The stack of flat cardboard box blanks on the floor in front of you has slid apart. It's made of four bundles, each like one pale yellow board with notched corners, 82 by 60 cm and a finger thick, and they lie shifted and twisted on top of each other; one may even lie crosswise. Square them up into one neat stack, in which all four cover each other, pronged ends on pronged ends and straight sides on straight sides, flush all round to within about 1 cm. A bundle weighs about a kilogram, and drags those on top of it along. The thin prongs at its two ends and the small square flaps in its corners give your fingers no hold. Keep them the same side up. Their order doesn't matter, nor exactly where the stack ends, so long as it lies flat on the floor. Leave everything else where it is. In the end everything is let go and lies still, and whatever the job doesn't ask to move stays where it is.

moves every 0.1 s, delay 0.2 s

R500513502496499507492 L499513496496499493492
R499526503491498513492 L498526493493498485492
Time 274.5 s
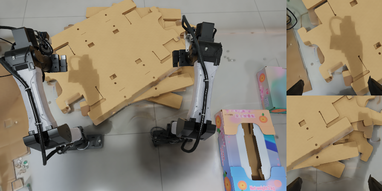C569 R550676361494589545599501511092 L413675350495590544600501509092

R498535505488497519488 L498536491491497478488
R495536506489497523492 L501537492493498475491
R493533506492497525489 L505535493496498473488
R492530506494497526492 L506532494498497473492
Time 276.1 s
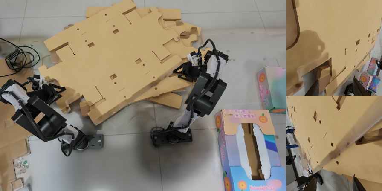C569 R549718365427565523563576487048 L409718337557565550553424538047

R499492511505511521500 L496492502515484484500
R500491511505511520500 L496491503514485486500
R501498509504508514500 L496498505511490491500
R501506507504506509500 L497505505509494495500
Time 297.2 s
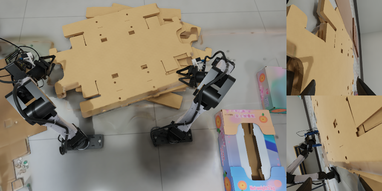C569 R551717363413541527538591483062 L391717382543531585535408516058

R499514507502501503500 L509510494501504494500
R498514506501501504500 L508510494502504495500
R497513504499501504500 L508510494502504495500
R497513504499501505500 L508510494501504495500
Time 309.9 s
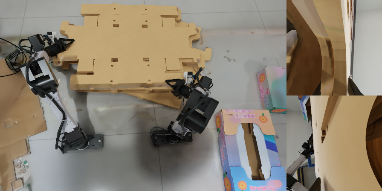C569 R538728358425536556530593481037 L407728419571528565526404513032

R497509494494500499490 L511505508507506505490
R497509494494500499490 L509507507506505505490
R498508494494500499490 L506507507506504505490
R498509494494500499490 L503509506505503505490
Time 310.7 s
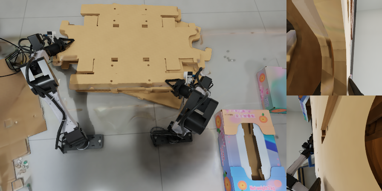C569 R538728358425536556530593480037 L407728419571528565526404513032

R498509494495500499490 L503509506505503505490
R498509494495500499490 L503509506505503505490
R498509495495500499490 L503508506505503505490
R499509495495501498490 L503506506505502506490
R500509495495501498490 L503504505506502506490
R500509495495501499490 L503503505506502506490
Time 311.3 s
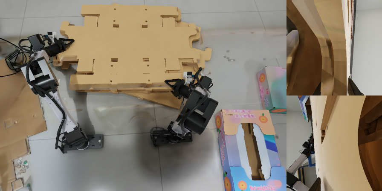C569 R537728357424536555530593480036 L407729419572528564525404513032

R500509495495501499490 L503503505505502506490
R500509495495501499490 L503502504505501506490
R501509496496501498490 L503501504505501506490
R501509496496501498490 L503501504505501506490
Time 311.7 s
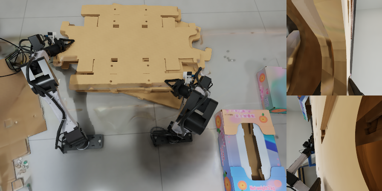C569 R537728357424536555530593479036 L407730419572527564525404513032

R500511495494501498490 L505501504506502507490
R500512494493501498490 L508501504507502508490
R499513493492500498490 L510500504508502509490
R499514492491500498490 L513500504509503510490
R499515493491500498490 L515501503509503510490
R499516493490500497490 L517501503510504511490
R499516493490500497490 L517501503510504511490
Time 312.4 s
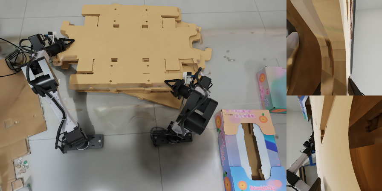C569 R536727357424536554529593478036 L407730420572527564525404512032

R499516492491501497490 L518500504509505511490
R500516492491501497490 L518500504509505511490
R499516491491501497490 L519499505509505511490
R499516490491501497490 L519500505509505511490
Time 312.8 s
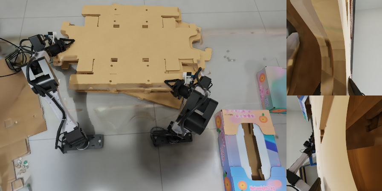C569 R536727356424536554528593478036 L407730420572527564525404511032

R499516490491502497490 L520500505509506511490
R499516490491502497490 L520500506509506511490
R499517489491502497490 L521500506509506511490
R500517489491502497490 L521500506509506511490
R500517489491502497490 L521500507509506511490
R500517490491502497490 L521500507509506510490
R500517490491502497490 L521500507509506510490
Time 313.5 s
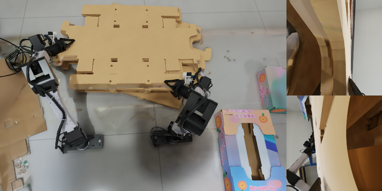C569 R536727356424536554529593478036 L407730420572527564526404511032

R500515491492501497490 L518501506508505509490
R501513493494501497490 L515501505507504508490
R501513493494501497490 L515501505506504508490
R501511494495501497490 L512501505505503507490
R502508495496501498490 L509502504504502506490
R503506496497501498490 L506502504503501505490
R503506497498501498490 L505502503503501505490
R503507497498501497490 L506502503503501505490
R503507497498501497490 L505502504503501505490
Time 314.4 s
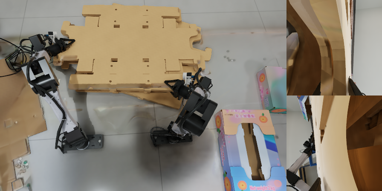C569 R536727356424536554529593478036 L408730420572527564526404511033

R503507497498501497490 L505502504503501505490
R502507497498501497490 L505502504503501505490
R502507497498501497490 L505501504503501505490
R502507497497501498490 L505501504503501505490
R501506497498500498490 L505501504503501505490
R501506497 L505501504503501505490
R501509497498500498504 L505503504503500505504
R501512498 L505505504503500505500
R500515498498500499507 L505507504503500505507
R500518498 L505509503502500505500
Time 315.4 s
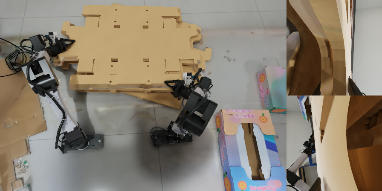C569 R536727356424537554529593478036 L408731420572527564526404511033

R501519498497500499509 L505510502501500504508
R501518498497500499500 L504509500
R500517499497500500514 L504509500499499500514
R499513500 L503509498497499497500
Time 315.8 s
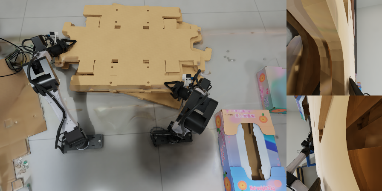C569 R537731355425539554531592477038 L408734421571528564532405507035

R498503502501500504507 L503504494493499492506
R497491503504499506500 L502497489492500487500
R500494505504500503500 L489503488491496491500
R503497509504500500500 L475508487490493494500
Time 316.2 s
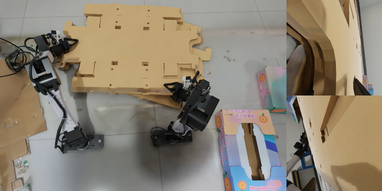C569 R538736354428545552535589471051 L409736424568532566541409501048

R505500508503500499500 L471511487490492494500
R507502506502500499500 L467513487489491494500
R510502505502499499500 L467514487488491492500
R512503504 L464514487487491491500
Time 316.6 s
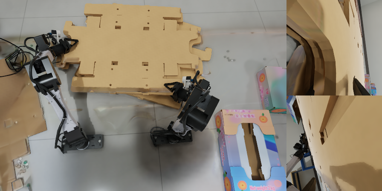C569 R538737354429546553535589470051 L409737423568533566544410500047

R517502505503498499500 L460513487487491490500
R520502505504498499500 L455513487488491489500
R522501506506498498500 L451512487488490489500
R523500507508497497500 L446512487488489490500
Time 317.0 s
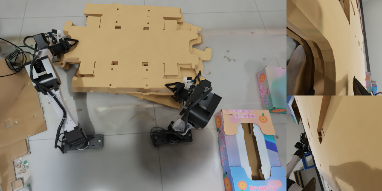C569 R540737354427546550533588467051 L409737423570535563545411499047

R517476509509497497500 L447489487488488491500
R512455510510497497500 L448467487489486492500
R510443513512498496500 L450449485490484493500
R511440516514498494500 L456432485492484493500
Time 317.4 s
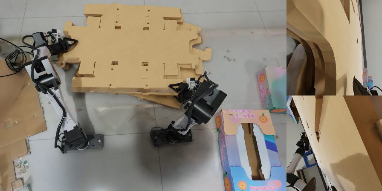C569 R543734352425547547531587463051 L408737423573535559543410501047

R509460515512499496508 L461433487494486493505
R508479513510499497508 L463433491498487492505
R504490515508495498500 L479442481496483493500
R501490520509490497500 L492474465486477491500
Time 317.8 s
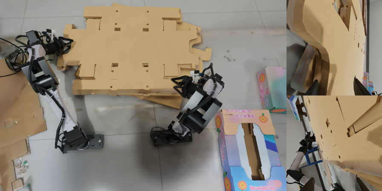C569 R545719353426547548535588468056 L401730421567541562546412508050

R501491525510487495507 L499501452477469487506
R498493525510485495507 L501512451474465484506
R498494524510484496510 L500514452476462481507
R498495524510484496507 L497514454478460479505
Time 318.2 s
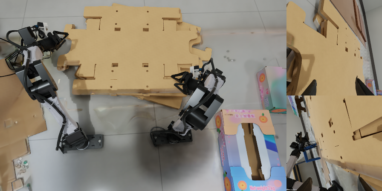C569 R545717357424548543540587473063 L403715416557539573553415504056

R498496524511485496509 L495515455481459477507
R498496524511485496506 L494516456484458475505
R498498523511486497500 L494519457488459472500
R498500523511486498500 L492521457490460470500
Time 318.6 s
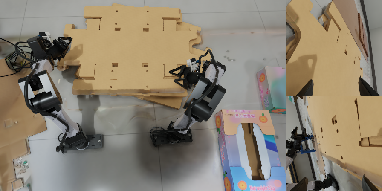C569 R543715361419550532547587482076 L409712405538539584549415518065

R498501522510486499500 L491524458492462468500
R498502523510486499500 L490525459495463467500
R498502522510488499500 L488525463496466467500
R498503520510490499500 L486526465495469467500
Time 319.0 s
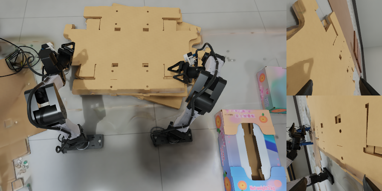C569 R542714365417551522550586491077 L415710396521530593535409522066

R499509516509493500500 L481532473493475471500
R500516513507496501500 L479537479493480475500
R500515511506498502500 L478536483492484479500
R499515509504498502500 L481544483489487479500
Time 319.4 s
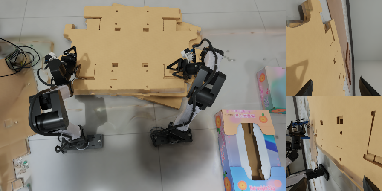C569 R541715368416552517552585500077 L417711391508522597520404520066

R498517507503498503500 L483544483489488480500
R498519506503499503500 L484543484489489481500
R497519505502499503500 L484542483489489481500
R497516505502499503500 L484541483489489481500
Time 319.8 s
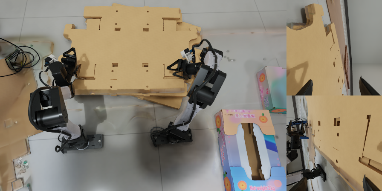C569 R542718369416552517553585502077 L416714391506521598518404520066

R498516506502499503500 L485540483490489481500
R497517505502499504500 L485541483490489481500
R497515505502499504500 L485539482489490481500
R497512505502499504500 L484535482489490481500
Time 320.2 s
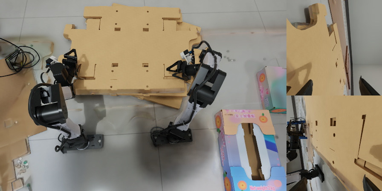C569 R542721369417552517554584503077 L416717391505521598518404520066

R497509506503499503500 L485531482490490481500
R497508506503499503500 L484531482490490481500
R497508505502499503500 L484531482490490481500
R497508505502499503500 L485530482490490481500
